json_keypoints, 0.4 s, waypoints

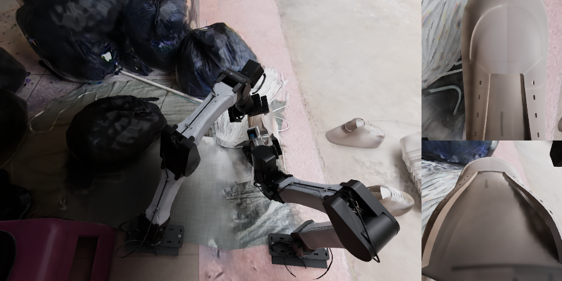R 348 -116 137, 96 -8 -28, 6 -88 47, 82. L 409 -71 199, 22 -40 -89, 7 -90 43, 94. Camera -110 49 844, 53 3 -85, 8 -100 1
{"right": {"points": [233.5, -106.5, 170.7, 345.0, -71.2, 112.8, 351.5, -161.3, 160.7]}, "left": {"points": [382.4, -22.4, 305.6, 412.5, -122.1, 223.2, 404.7, -19.3, 174.7]}}

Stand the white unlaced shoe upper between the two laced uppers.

{"right": {"points": [241.8, -147.6, 180.7, 355.0, -166.0, 130.8, 338.6, -225.2, 164.9]}, "left": {"points": [400.9, 7.1, 314.1, 421.1, -85.1, 223.5, 447.9, 10.7, 192.0]}}
